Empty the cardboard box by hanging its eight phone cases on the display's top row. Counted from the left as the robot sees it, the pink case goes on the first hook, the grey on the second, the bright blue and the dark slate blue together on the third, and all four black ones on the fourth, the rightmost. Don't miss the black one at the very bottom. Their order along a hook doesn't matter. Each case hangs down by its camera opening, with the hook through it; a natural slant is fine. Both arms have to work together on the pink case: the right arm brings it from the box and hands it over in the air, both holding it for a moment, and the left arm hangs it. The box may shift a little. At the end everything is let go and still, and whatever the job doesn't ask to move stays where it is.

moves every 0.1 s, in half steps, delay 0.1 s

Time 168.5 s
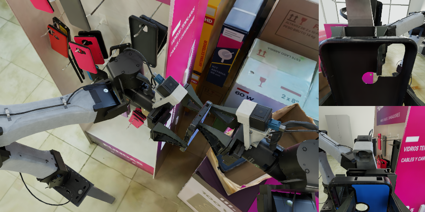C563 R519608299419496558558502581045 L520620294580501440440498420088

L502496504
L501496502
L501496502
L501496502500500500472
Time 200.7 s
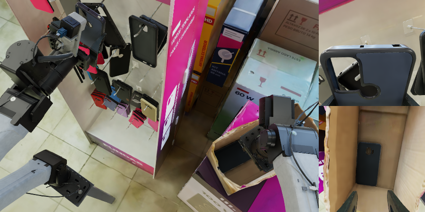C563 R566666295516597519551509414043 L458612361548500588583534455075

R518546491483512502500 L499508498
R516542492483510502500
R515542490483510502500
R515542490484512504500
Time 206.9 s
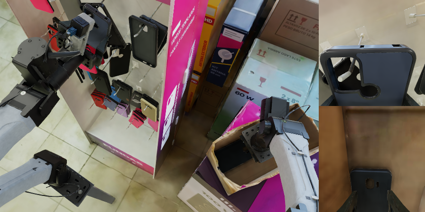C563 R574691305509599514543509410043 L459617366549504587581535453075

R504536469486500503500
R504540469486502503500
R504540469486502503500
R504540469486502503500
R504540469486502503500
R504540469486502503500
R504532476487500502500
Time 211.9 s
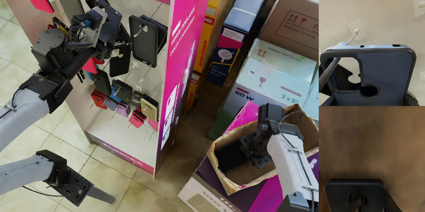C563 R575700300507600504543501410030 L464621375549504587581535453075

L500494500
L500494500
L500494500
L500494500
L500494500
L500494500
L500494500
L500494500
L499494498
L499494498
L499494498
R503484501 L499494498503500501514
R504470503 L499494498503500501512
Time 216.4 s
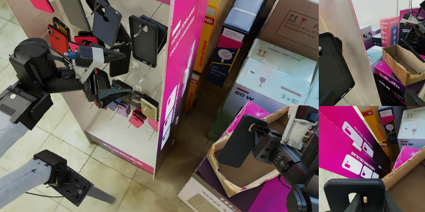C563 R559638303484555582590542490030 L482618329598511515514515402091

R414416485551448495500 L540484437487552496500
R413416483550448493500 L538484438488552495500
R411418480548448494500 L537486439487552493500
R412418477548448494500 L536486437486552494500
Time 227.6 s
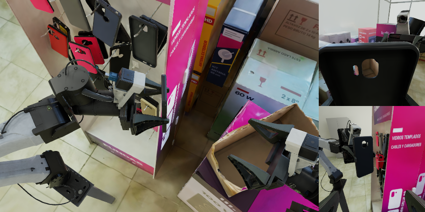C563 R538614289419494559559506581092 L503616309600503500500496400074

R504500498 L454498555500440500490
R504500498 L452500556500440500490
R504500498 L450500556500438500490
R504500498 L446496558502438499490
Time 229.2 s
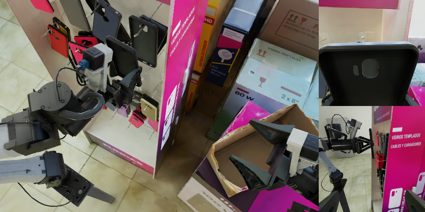C563 R539614289419494559558507581092 L481611335557502582582500443074

L501486520
L504482516504502496490
L508480516504502494490
L510482515504504494490
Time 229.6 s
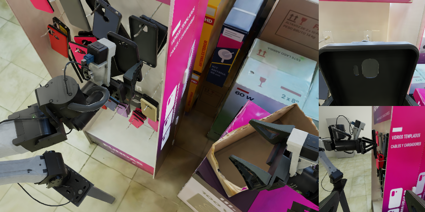C563 R539614289419494559558507581092 L481612339554503584584501446074

L509482513504504494490
L507482514504504494490
L507480510504504494490
L503478505504502494490
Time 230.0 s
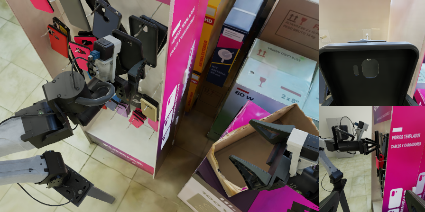C563 R539614289419494559558507581092 L483614342554504584584501445074

L501476502505502493490
L498474501505502493490
L498476501504502494490
L498480501504502496490
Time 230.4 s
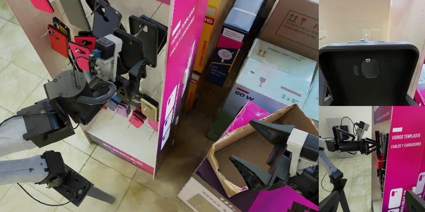C563 R539614289419494559558507581092 L484613342555504584584501445074

L498480501504502496490
L498480501504502496490
L498480501504502496490
L496480502504502496490
L498482501
L497484499
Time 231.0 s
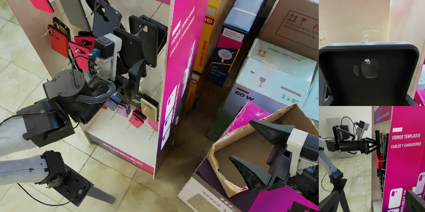C563 R539614288419494559558507581092 L484613342555503583583501445074

L497486499
L497486499
L497488499
L497488499
L497488499
L497488499
L497488499
L497488499
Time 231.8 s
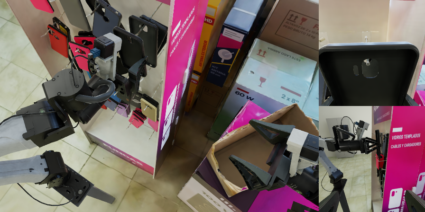C563 R539614288419494559558507581092 L484612342556502583583501444074

L497492499
L497494499
L497496499
L497496499
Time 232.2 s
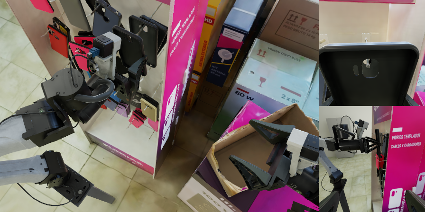C563 R539614288419494559558507581092 L484611342556501583583500444074

L497496499
L497496499
L498496501
L498496501
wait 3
L500502504
L502504508
L504508509498500501490
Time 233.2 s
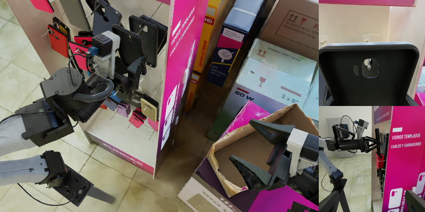C563 R539614288419494559558507581092 L484611343556500583583500444074

L509516509
L511518513496500504490
L513520513496500506490
L513518513
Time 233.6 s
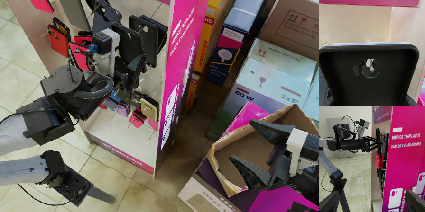C563 R539614288419494559558507581092 L484611344555500583583500445074

L513518513
L513516513
L513516513
L512516510
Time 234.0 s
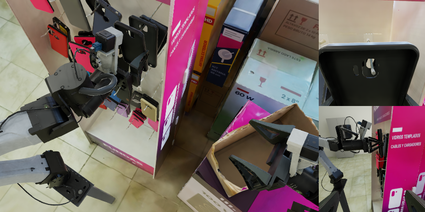C563 R539614288419494559558507581092 L485612346555501583583500445074

L510514506
L508512503
L506512504
L506512504
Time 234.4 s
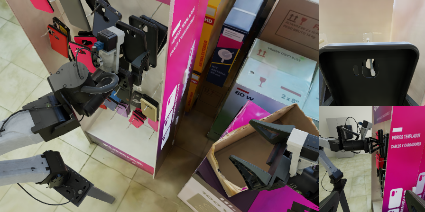C563 R539614288419494559558507581092 L486612347555501583583500445074

L506512504
L506512504
L506512504
L505510502
L503506501
L500504500
hold
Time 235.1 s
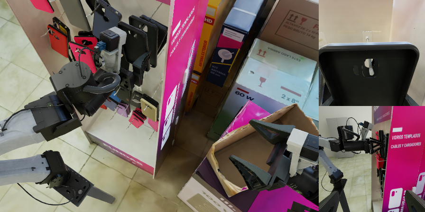C563 R539614288419494559558507581092 L486613347555502583583501445074

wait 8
L503506505
L508508512
L511512517
L513512518
L513510521
L515508521
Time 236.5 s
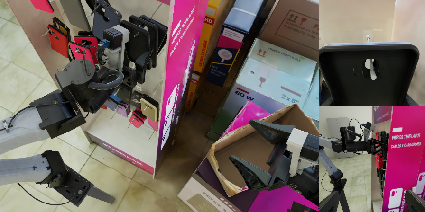C563 R539614288419494559558507581092 L487615350555503584584501445074

L515504521
L513500518
L513492516
L512488514
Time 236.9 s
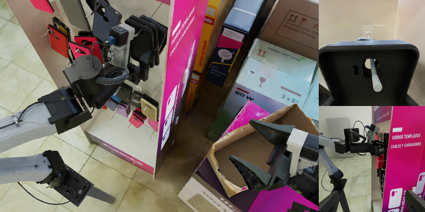C563 R539614288419494559558507581092 L489617354555504584584502445074

L512490514
L512492514
L509494513
L507494510
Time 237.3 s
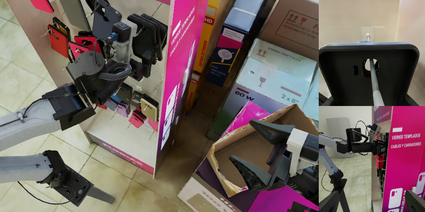C563 R539614288419494559558507581092 L491617356555503583583501445074

L505494506
L504494504
L504494503
L504494503
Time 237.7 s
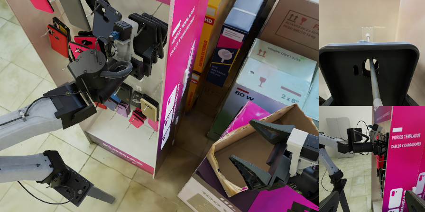C563 R539614288419494559558507581092 L491617356555503583583501445074

L504494503
L502494504
L502494504
L504494503
L504494503
L502494504
L502494504
L502494504
L504494503499500498514
L504496503499500498512
L501496502499500498508
hold
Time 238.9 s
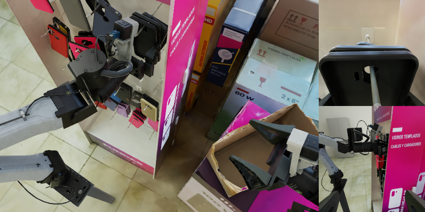C563 R539614288419494559558507581092 L491616357555503583583501445085

hold
hold
hold
hold
L492502484
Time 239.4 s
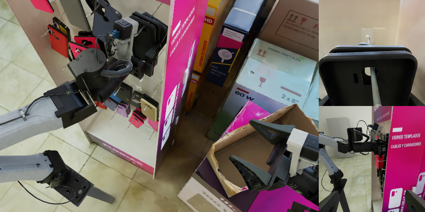C563 R539614288419494559558507581092 L491616357555503583583501445085

L484506468
L470508450
L461516437
L454534431496496504500
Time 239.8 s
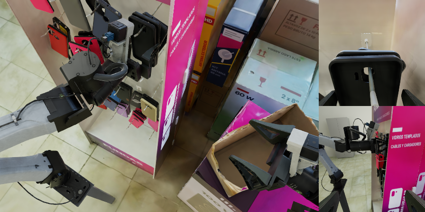C563 R539614288419494559558507581092 L489613352557500582582500443085

L452542430495494507500
L461538450496492506500
L452532457497484504507
L444538459496480506507
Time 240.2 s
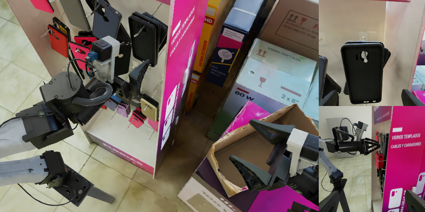C563 R539614288419494559558507581092 L484613340558500581581499442087

L450540471496480506500
L443528484498472505500
L444532490496468509500
L444534490496468509500
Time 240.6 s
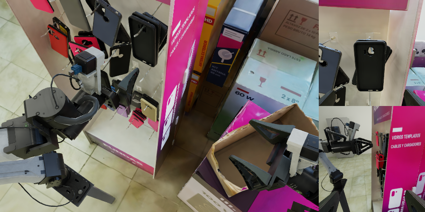C563 R539614288419494559558507581092 L477612334553499585585498447091

L454528498496472506500
L458526501498474505500
L462528499496476506500
L462526496496478506500
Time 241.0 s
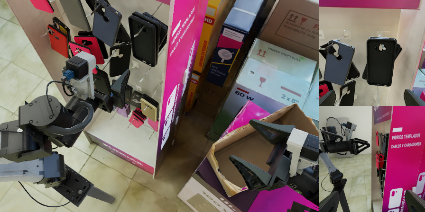C563 R539614288419494559558507581092 L471612333543500590590499457091

L467524496498480505500
L470520497500482504500
L470520497500484504500
L471520496498484505500
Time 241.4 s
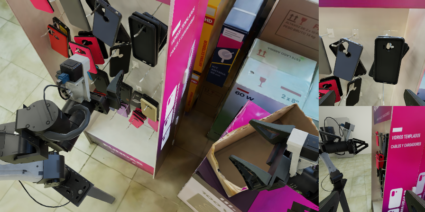C563 R539614288419494559558507581092 L467612332537500593593498463091

L475522495499486507500
L481522498499488507500
L484518499500492504500
L488520499498494505500
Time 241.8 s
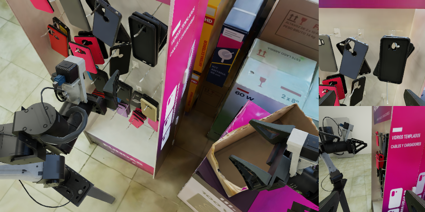C563 R539614288419494559558507581092 L465612331532501595595499468091

L493520499499496507500
L495520498500496504500
L495518498
L495518498500496504500
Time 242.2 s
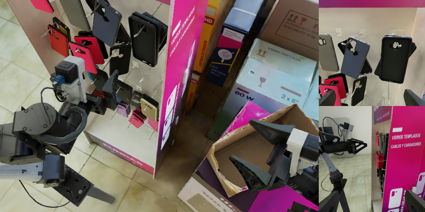C563 R539614288419494559558507581092 L464612331532501595595499468091

L495518498500496504500
L496518497500496504500
L496520497500498504500
L496520497500498504500
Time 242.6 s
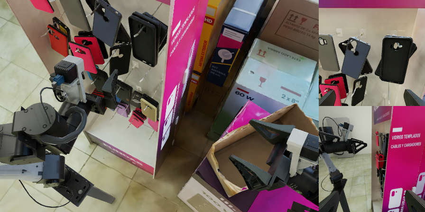C563 R539614288419494559558507581092 L464612331531501595595499469091

L497520499498498505500
L497520499500498504500
L496518497
L496518497
L497518499500498504500
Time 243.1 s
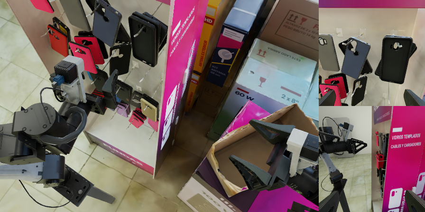C563 R539614288419494559558507581092 L464612331531501595595499469091

L496518497500498504500
L496518497500498504500
L497518499500498504500
L497518499500498504500
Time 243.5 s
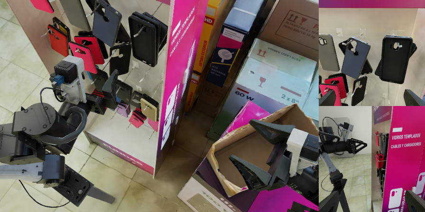C563 R539614288419494559558507581092 L464612331531501595595499469091

L496518497500498504500
L496518497500498504500
L497518499500498504500
L497518499500498504500
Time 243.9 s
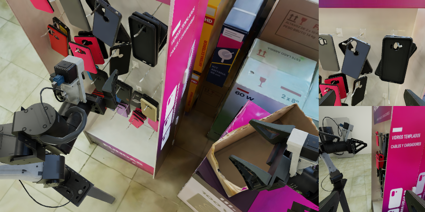C563 R539614288419494559558507581092 L464612331531501595595499469091

L496518497500498504500
L496518497
L497518499500498504500
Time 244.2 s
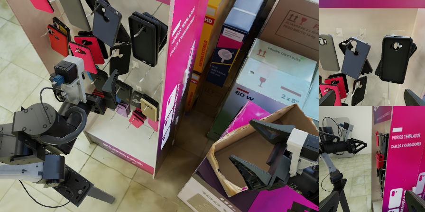C563 R539614288419494559558507581092 L464612331531501595595499469091

done
